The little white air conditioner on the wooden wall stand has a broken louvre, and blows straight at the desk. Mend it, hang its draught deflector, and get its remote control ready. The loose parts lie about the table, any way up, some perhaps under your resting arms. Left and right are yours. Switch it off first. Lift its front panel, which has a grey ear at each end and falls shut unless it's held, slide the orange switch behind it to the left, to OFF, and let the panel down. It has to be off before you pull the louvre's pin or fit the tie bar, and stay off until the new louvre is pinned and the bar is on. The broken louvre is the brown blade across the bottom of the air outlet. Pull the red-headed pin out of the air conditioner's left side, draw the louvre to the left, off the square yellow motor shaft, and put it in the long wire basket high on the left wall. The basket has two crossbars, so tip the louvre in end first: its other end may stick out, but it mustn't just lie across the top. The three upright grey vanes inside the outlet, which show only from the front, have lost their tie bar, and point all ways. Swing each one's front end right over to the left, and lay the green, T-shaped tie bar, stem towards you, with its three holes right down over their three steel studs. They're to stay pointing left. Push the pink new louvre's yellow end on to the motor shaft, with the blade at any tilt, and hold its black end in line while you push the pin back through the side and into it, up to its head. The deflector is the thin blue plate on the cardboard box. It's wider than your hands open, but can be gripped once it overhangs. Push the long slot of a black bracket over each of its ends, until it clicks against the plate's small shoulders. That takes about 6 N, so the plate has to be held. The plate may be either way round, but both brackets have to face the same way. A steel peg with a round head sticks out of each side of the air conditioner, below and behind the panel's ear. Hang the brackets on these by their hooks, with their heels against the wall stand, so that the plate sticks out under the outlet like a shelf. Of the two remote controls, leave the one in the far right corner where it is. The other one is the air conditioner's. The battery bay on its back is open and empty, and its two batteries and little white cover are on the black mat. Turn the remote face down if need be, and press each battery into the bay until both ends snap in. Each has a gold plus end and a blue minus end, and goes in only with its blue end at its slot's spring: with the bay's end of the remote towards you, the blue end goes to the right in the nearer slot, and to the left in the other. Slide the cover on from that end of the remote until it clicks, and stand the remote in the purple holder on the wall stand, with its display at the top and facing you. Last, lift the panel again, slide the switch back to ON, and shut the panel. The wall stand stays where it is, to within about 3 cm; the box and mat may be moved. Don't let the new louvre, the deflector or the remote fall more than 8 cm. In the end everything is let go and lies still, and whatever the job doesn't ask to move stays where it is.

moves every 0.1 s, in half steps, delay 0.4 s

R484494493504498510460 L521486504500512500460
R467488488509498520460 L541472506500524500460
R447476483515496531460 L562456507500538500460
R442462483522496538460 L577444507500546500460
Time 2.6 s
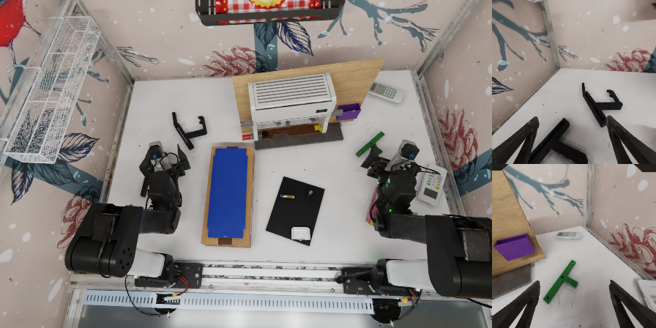C567 R595690336532522592594507466094 L417687341472517594596506528093

R443458482524498545460 L589446508497552500460
R446464482522500546474 L595452507496556502475
R444466480520500549492 L596458506494558503492
R446468482518500550500 L599460503494560503500
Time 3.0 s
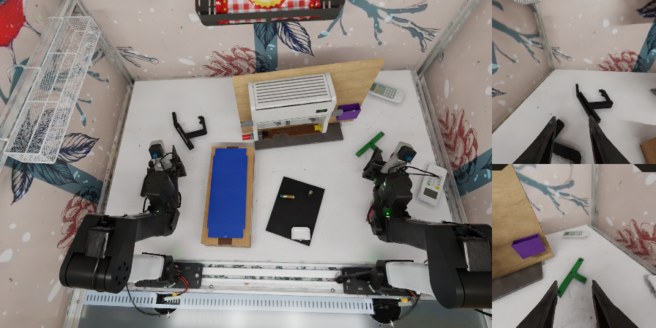C567 R587687334524520595594519472027 L423683341484517597599505515025

R447460483520500552500 L600452502494560503500
R449454487520500555500 L602444500499562501500
R450456486517498555500 L600442499500562500500
R450456486516498553500 L600446496500560500500
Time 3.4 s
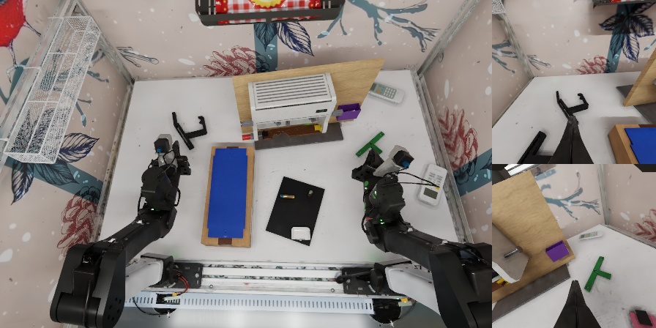C567 R575681332515514598588543480000 L435676342509519598599504490000

R449454487516498553500 L600444493500560500500
R450454489514498555500 L600440493503562500500
R450448491514498555500 L596442492503560500500
R452442493514496558500 L595446491503560500500
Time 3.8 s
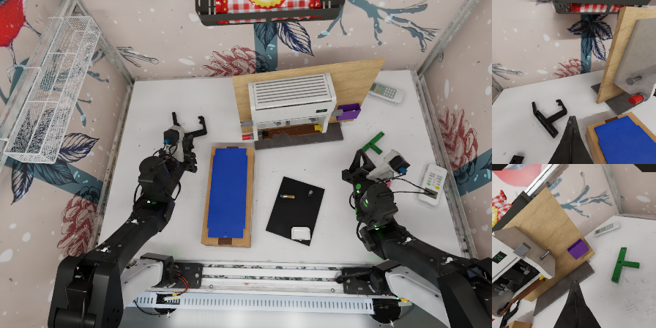C567 R563675329506508599573567490000 L450669343539520590592502460000

R450440491514496558500 L590452489504556498500
R452442490511494558500 L585454489504552498500
R449446490508494555500 L573460495506542497500
R449448490507494556500 L565464501507532496500
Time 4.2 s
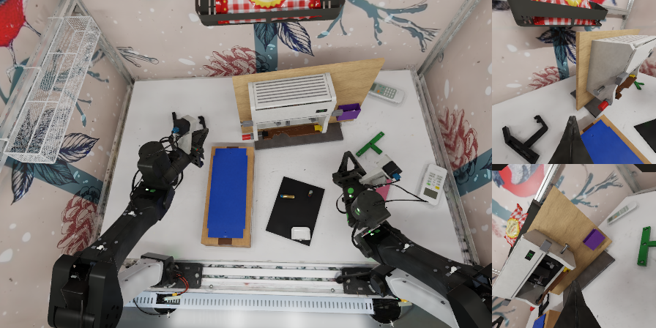C567 R553670326499504600555584497000 L463661343562519576577500437000

R449446493507494556500 L553474509507520498500
R452446493507494556500 L543478516507512498500
R456450497506494552500 L533476520510506498500
R460450498506494549500 L527474521510504498500
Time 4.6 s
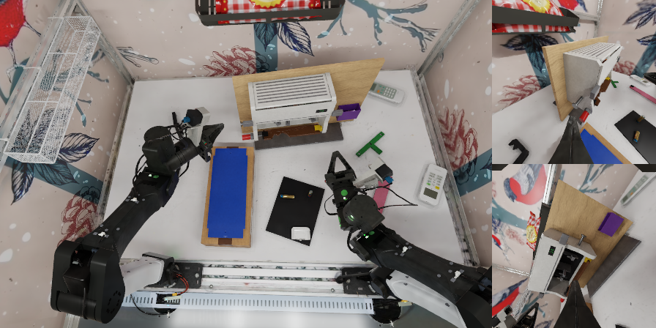C567 R545665324492501600535594502000 L473657343575518564565498424000

R471454511507496539500 L517472517511502497500
R478458523506498531500 L512468514511500497500
R488464522505500521500 L506466511513498498500
R491466521507500515500 L506466511513498498500
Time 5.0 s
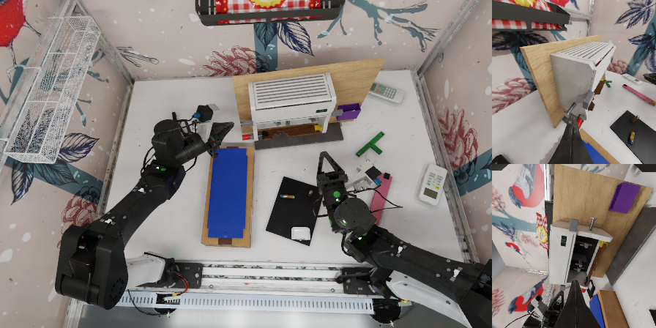C567 R536661322486498599512599504000 L478659345578520559561497421000

R495468523507500513500 L506466511513500498500
R495472526506500508500 L506466511511500497500
R494470524506500508500 L506466511511500497500
R492466523507500507500 L504468510511500497500
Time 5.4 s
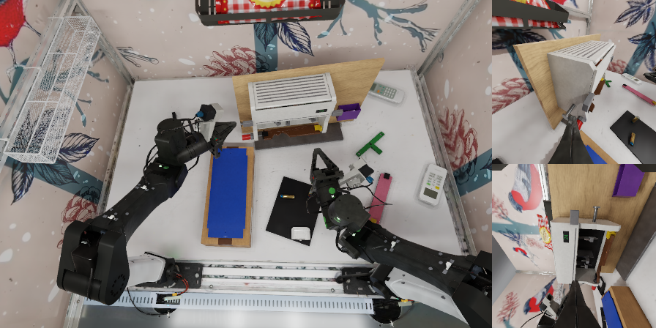C567 R533659324486497599502600503000 L479660345578520559561497421000

R492470520507500507500 L504468510511500497500
R496476513507500504500 L504472507511500497500
R499480507506500503500 L503474506510500498500
R499478504506500503500 L503476506510500498500
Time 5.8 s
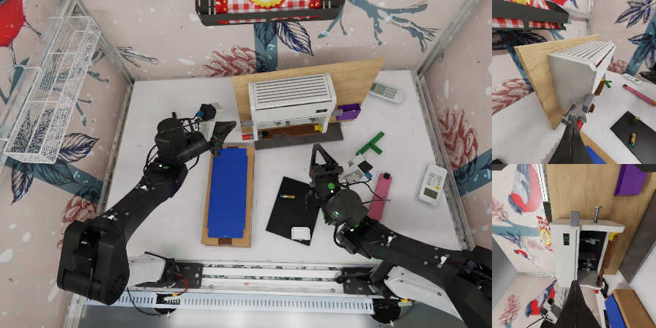C567 R533659327486497599501600503000 L479659345578520559561497421000

R499478504506500503500 L503476506510500498500
R499478504506500503500 L503476506510500498500
R499478504506500503500 L503476506510500498500
R499478504506500503500 L503476506510500498500
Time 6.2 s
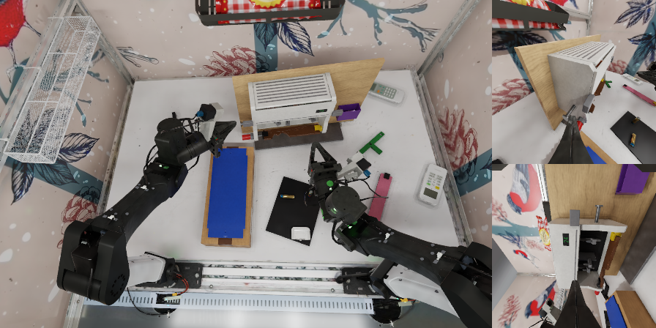C567 R533659328486497599501600503000 L479659345578520559561497421000

R499478504506500503500 L503476506510500498500
R500478506506500503500 L503476506510500498500
R500480503 L503478506507500498500
R500486503 L502482504506500500500
R500490500 L502486504
R500490500 L501490501
R500490500 L501490501
R500490500 L501492501
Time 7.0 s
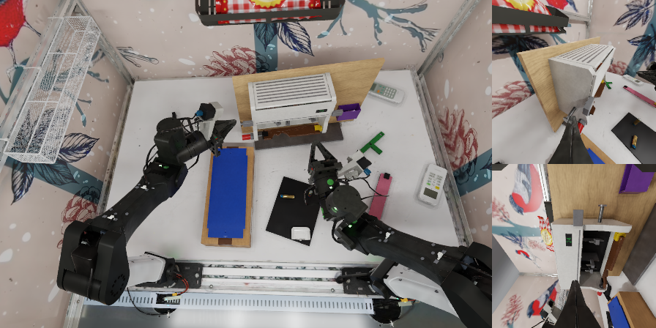C567 R533658329486496599500600504000 L479657346578518560561499421000

R500490500 L501492501
R500492500 L501492501
R500492500 L501492501
R500494500 L501492501
R500496500 L501492501
R500496500 L501492501
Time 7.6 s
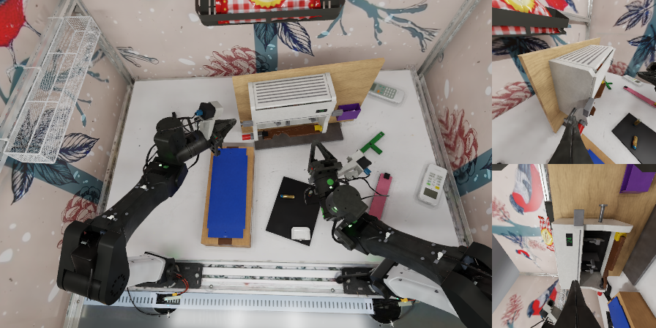C567 R532657329486495599500600505000 L479657346578518560561499421000

L500496500
hold
hold
hold
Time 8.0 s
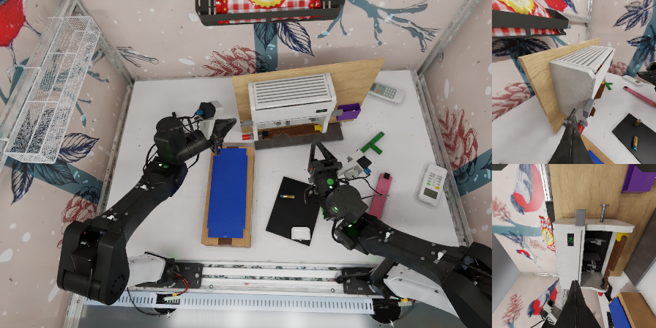C567 R532657329486495599500600505000 L479656346578517560561500421000

L513502510
L527504521500500497500
L537508527
L536514532
L527512523
L522506518500498494500
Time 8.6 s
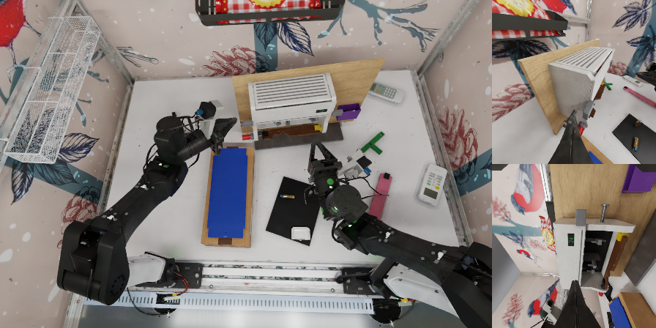C567 R532657329486495599500600505000 L481655347579516559560501420000

L511508500498498496500
L505512486
L503512470496498496500
L503516456494498497500
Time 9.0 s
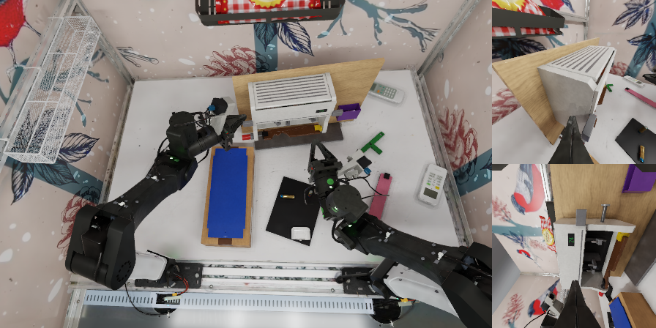C567 R532657329486495599500600505000 L487658350579517559559501419000

L503512445493500499500
L504508440493502499500
L507502440491502497500
L507506443490504499500
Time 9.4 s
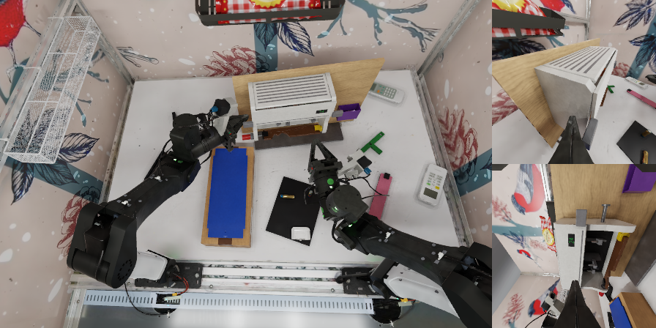C567 R532657329486495599500600505000 L487659348578516561561501421000

L507510452489504500500
L509512453487506502500
L511510450486508500500
L513510457489508500500
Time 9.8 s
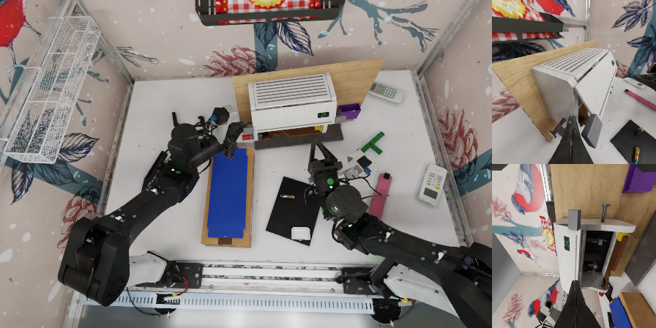C567 R532657329486495599500600505000 L487655342577514563563502422000

L515510464490510499500
L516518471490512499500
L516522471490512499500
L516520471490512499500
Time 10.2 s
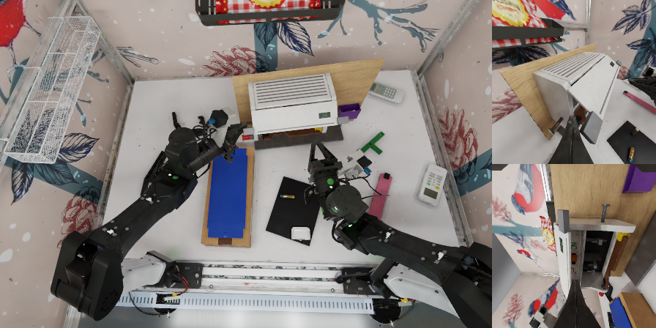C567 R532657329486495599500600505000 L487652340575514564565503424000

L516522471490512499500
L516522471490512499500
L516522471490512499500
L516522471490512499500
L516520471490512499500
L515520473490512499500
L516516474492512500500
L518516475493514502500
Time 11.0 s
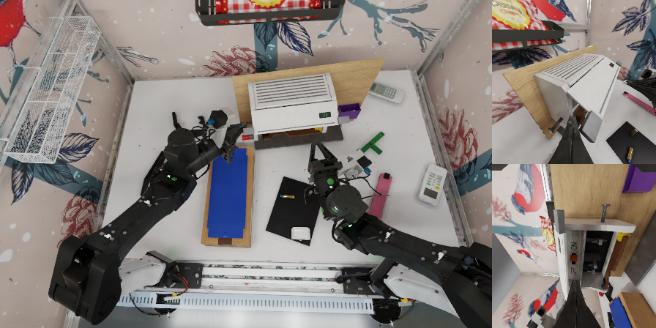C567 R532657329486495599500600505000 L487652339575514565565503424000

L518516475493514502500
L518516475493514502500
L518516475493514502500
L518516475493514502500
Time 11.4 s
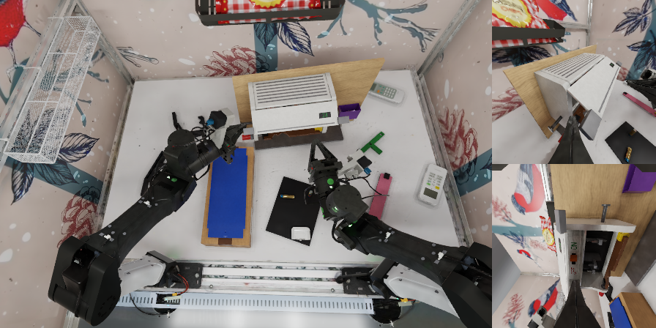C567 R532657329486495599500600505000 L486652339575514565566501425000

L518516475493514502500
L518516475493514502500
L516516477493512502500
L516516477493512502500
L516516480494512500500
L514514483494512500500
L514514486494510500500
L514512486496510502500
L514512486496510502500
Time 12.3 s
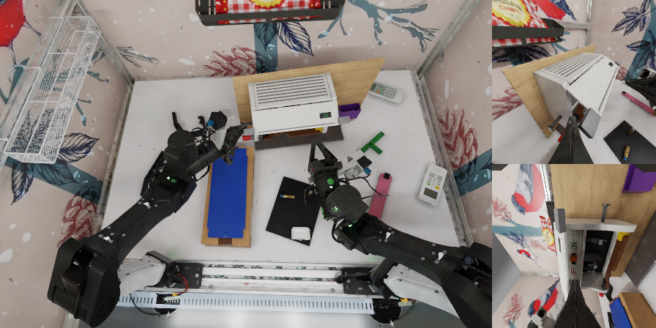C567 R532657329486495599500600505000 L487653338575514564565501424000

L514512486496510502500
L514512486496510502500
L514512486496510502500
L514512486496510502500
L514512486496510502500
L514512486496510502500
L514512486496510502500
R499494527507500501500 L518518481493514502500
R500488555513500501500 L522526477490516502500
R498488578517500502500 L522526477490516502500
R491488582518498501500 L521524478490516502500
R486484570518494504500 L515518484494512500500
R486482558516494504500 L512512490497508500500
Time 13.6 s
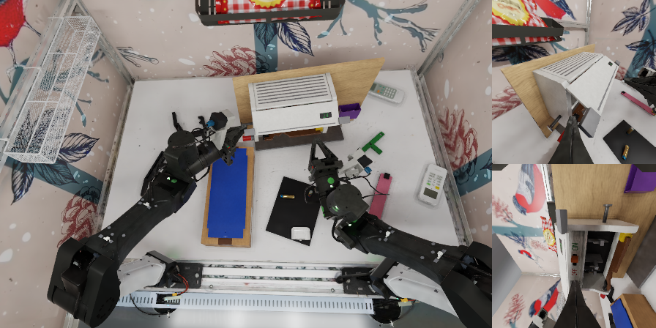C567 R534656333488492599499600508000 L487653338575515564565501424000

R483490544510494501500 L507500496500506500500
R480494539506494500500 L503486500504502498500
R474496528 L501486501
R471498519 L503486503
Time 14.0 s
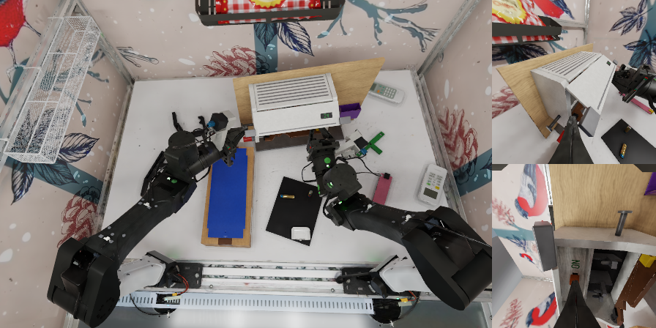C567 R533656346489486598499599514000 L487653337577515563563500423000

R468502511 L502488504
R469506506 L499486507
R473514502 L481478526510488498500
R482516502497500500500 L470482538510480498500
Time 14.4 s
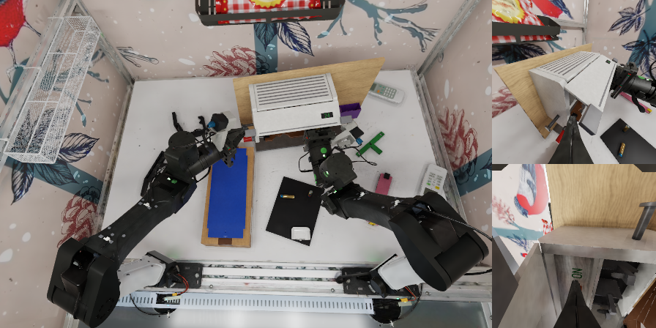C567 R531654352488483598499599517000 L489654335579516559560498420000

R490514502 L468486539508478500500
R496512502 L468492539507478501500
R497512500 L470494540507478501500
R496512502 L467492543507476501500
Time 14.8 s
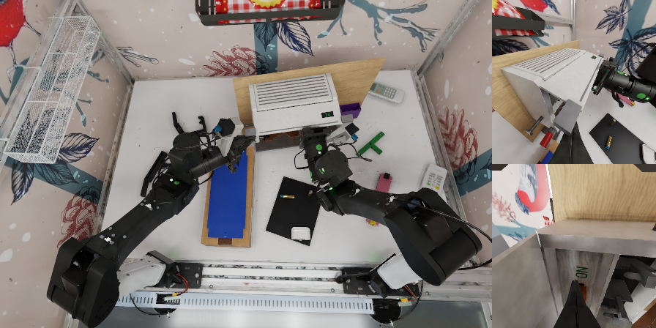C567 R528653352486482597498598518000 L493655331584517552553496415000

R496512502 L466492545507474501500
R497512500 L464492546507474501500
R497512500 L463492548507472501500
R497512500 L462492549508472500500
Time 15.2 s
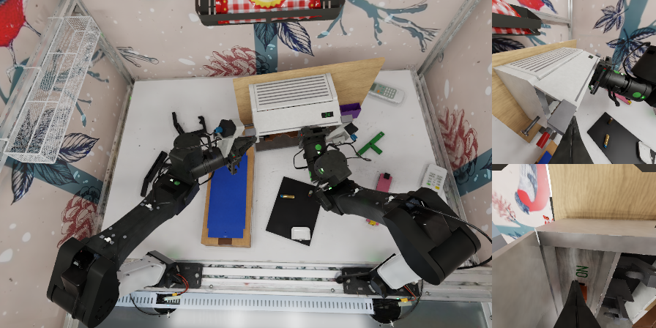C567 R528653352486482597498598518000 L493655330585518550551496414000

R497512500 L462492549508472500500
R497512500 L462490549508472500500
R496512502 L463486550510472501500
R494512500 L463484550510472501500
R494510500 L463484550510472501500
R494508500 L463484550510472501500
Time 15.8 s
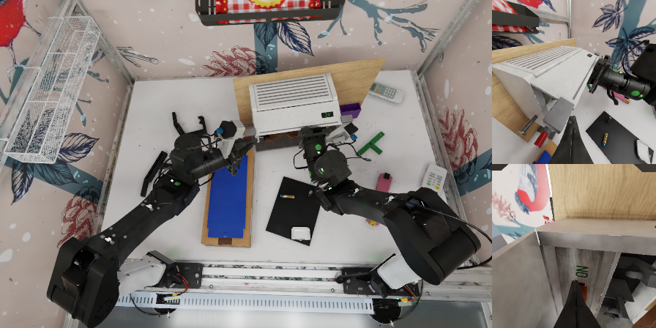C567 R528653352487482597498598518000 L493656330585518549551495414000

R496506499 L463484550510472501500
R496506499 L463484550511472500500
R496506499 L466484548508474500500
R496506499 L470484543508476500500
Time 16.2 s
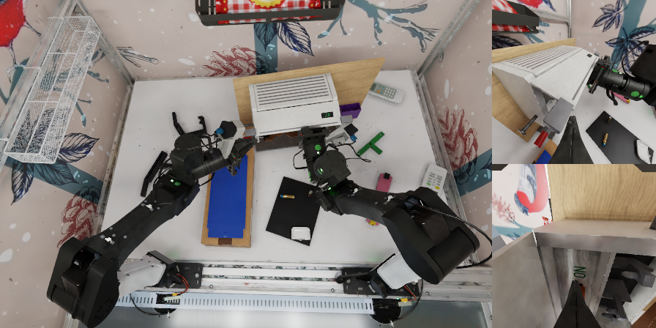C567 R528654352488483598498598517000 L493656330585518549551495414000

R496506499 L471484542508478500500
R496506499 L473484540510478498500
R496506499 L473484540508478500500
R497504500 L473484540508478500500
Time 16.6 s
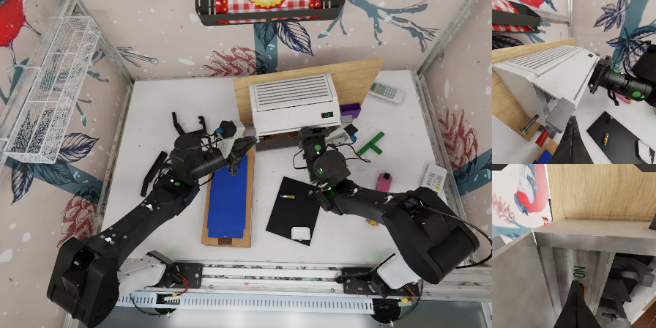C567 R528654352488483598498599517000 L493656330584518550552495415000

L473484540508478500500
L474484539508480500500
L474484539508480500500
L474484539508480500500
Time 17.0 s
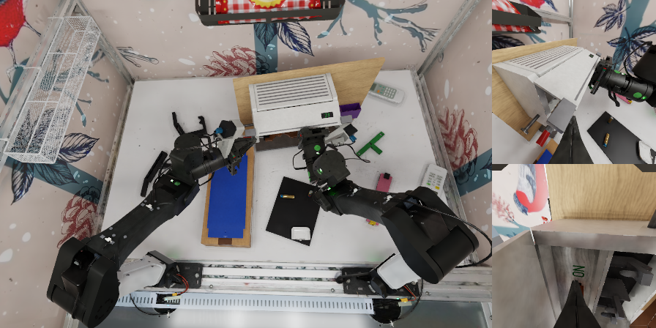C567 R528655352487483598499599517000 L493656330584518551552496415000

L474484539508480500500
L474484539508480500500
L478484535508482500500
L482484530508484500500
L482484530508484500500
L484484529508486500500
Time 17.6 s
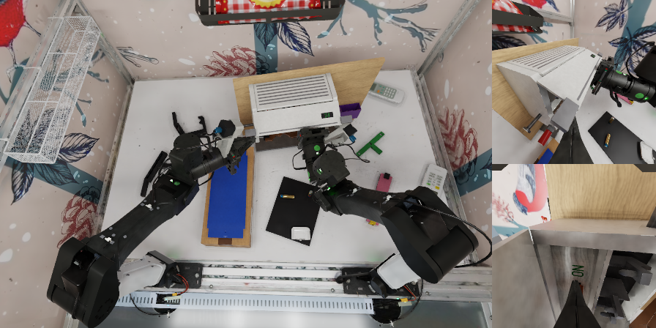C567 R528655352487483598498599517000 L492656331583518552554496416000

L484484529508486500500
L484484529508486500500
L484484529508486500500
L484484529508486500500
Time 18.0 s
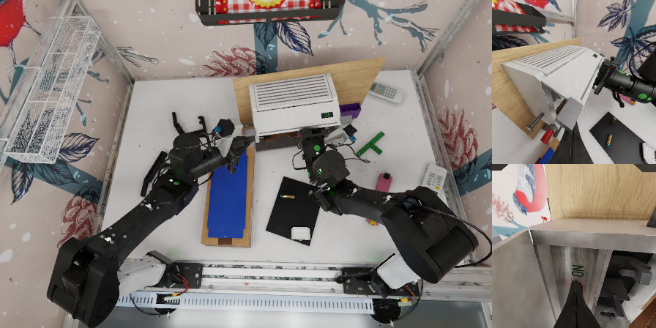C567 R528655352487483598498599517000 L492656332583519553555496416000

L484484529507486498500
L488484524507488498500
L492486517507492498500
L495488514506494497500
L496488513506494497500
L496486513506494497500
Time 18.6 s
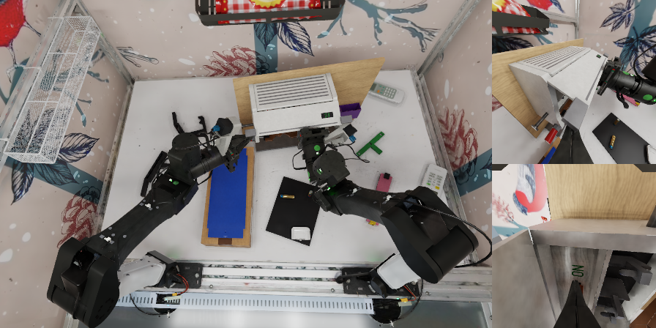C567 R528655352487483598498599517000 L490656333581518556557497418000

L496486513506494497500
L496486513506494497500
L497486511506496497500
R490500499 L497488511506496497500
R482500499 L497486511506496497500
R473500499 L497486511506496497500
R472504501 L496488510504496498500
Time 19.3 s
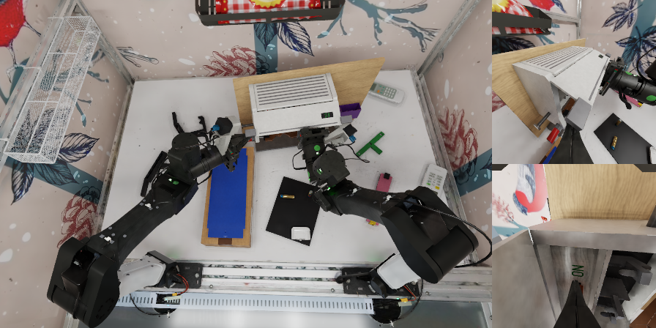C567 R528655352487483598498599517000 L490656334580518557558498419000

R480504501 L496488510504496498500
R482504499 L496488510504496498500
R483504500 L496488510504496498500
R479504499 L496488510504496498500
R476502499 L496488510504496498500
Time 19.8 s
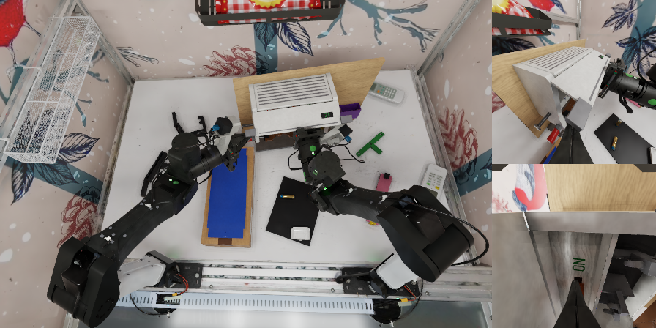C567 R524654352487483598497599517000 L490656334580518557558498419000

R476502499 L497488509
R479502499 L500490506
R484502499 L503494503
R489502500 L504498498
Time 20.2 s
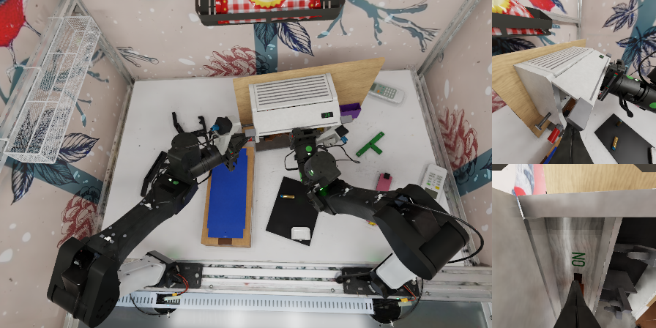C567 R522654352487483598496599517000 L490656334580518557559498419000

R489502500 L506498497
R489502500 L504500496
R489502500 L504500496
R489502500 L504500496
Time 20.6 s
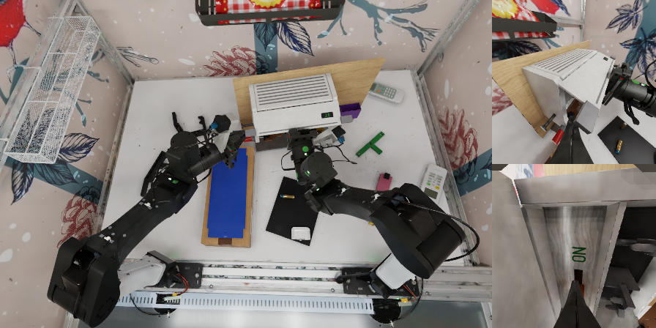C567 R521654352488483598496599517000 L489655336578517560561499421000

R489504500 L506500494
R487504499 L506500494
R487504499 L506500494
R487504499 L504500496
R487504499 L504500496
R487504499 L506500494
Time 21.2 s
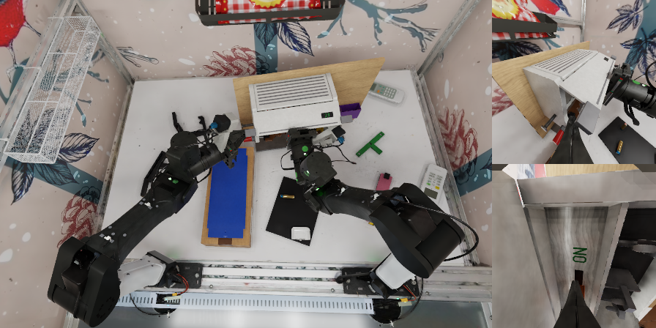C567 R521654352489483598497598517000 L489654336578516560561499421000

R489504500 L506500494
R502508483497496500500 L504500496
R515512467 L504500496
R518514437490496499500 L504500496
R525514413487498499500 L506500494
R531500430490502502500 L504500496
R544506434489510503500 L504500496
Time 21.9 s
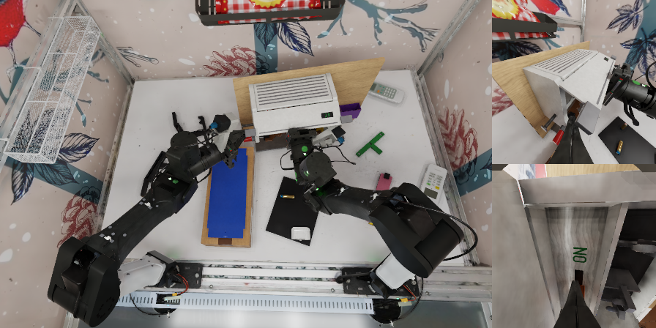C567 R521655351489483598498599517000 L489654336578516560561499421000

R548524432483514498500 L504500496
R549536431480514495500 L504500496
R549532442486516486500 L509506508500500500500
R553534456487518476500 L510512521
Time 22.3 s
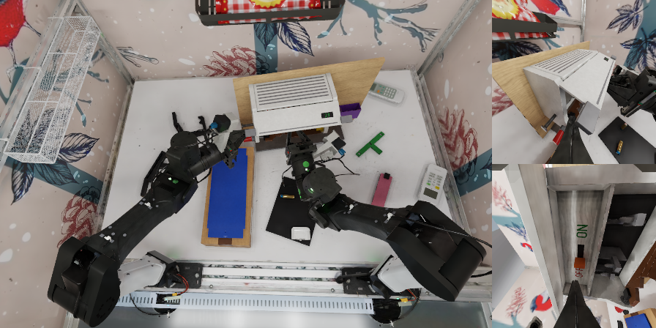C567 R519654338482487597498599513000 L489654336578516560561499421000

R549546478491518461500 L508516532
R545548493493518449500 L505516535
R543544505496518444500 L499508535
R541544506498516441500 L498506537
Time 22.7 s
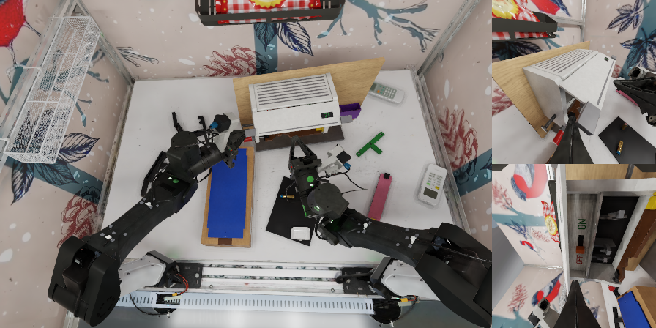C567 R519654329480491598502600509000 L489656337578517560561499421000

R540542507500516439500 L498500534
R540542507500514439500 L497504533
R541544509500516436500 L496510527
R540542507500514436500 L495514526496502502500
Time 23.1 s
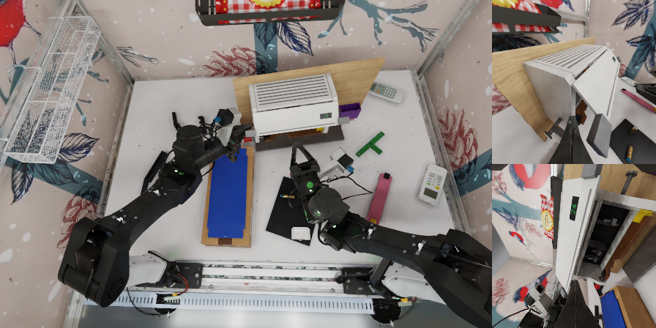C567 R520657327480495598524597510000 L490658344577517561562499422000

R538544509500514436500 L498516514494502503500
R538544509500514436500 L499516504494502503500
R536538512500512439500 L499516499494502503500
R533530512501512441500 L499518499494500503500
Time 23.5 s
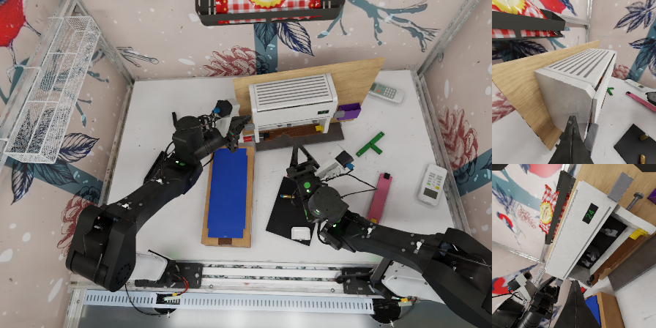C567 R521659328481497598549586512000 L489657350578515561562500421000

R533528512503512442500 L497518500493500504500
R533528512503512442500 L497518500493500504500
R533528512503514442500 L497518500493500504500
R536524512503514442500 L496522499492500503500
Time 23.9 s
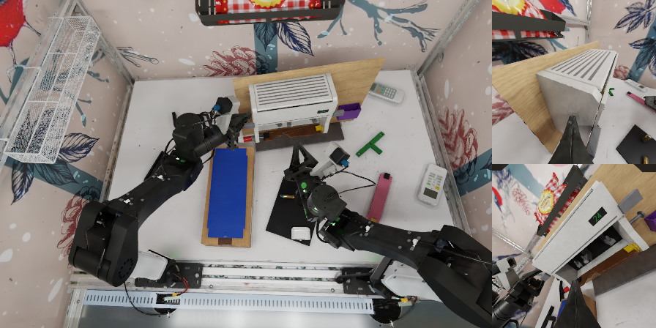C567 R521661329481499598571569514000 L489657350578514560561500421000

R536520512504514443500 L496524499492500503500
R540514513507516446500 L496524499492498503500
R537514513507516449500 L494524500492498503500
R537512513506516453500 L494524500492498503500
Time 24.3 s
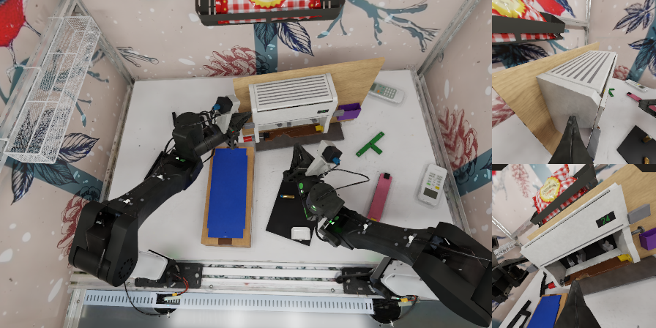C567 R521665330481502598587547516000 L490656350579514560561501421000

R536506512506514462500 L494524500492498503500
R537498510506516470500 L494524500492498503500
R537498510505516477500 L494524500492498503500
R537498510505516483500 L496524499492498503500
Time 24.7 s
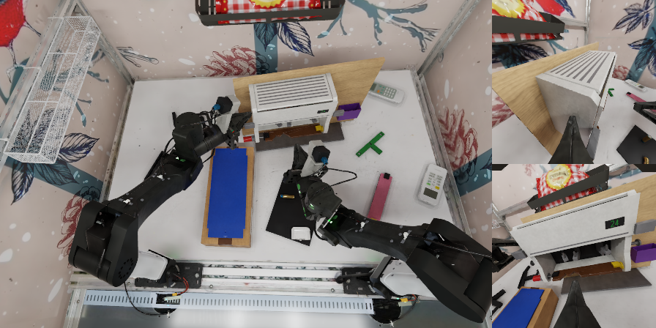C567 R521668331482504598596520517000 L490656350579514560561501420000

R537496510504516487500 L496522499492498503500
R537496510504516490500 L496520499492498503500
R533496509504514496500 L496516499493498502500
R531498508501512499500 L496512499494496500500
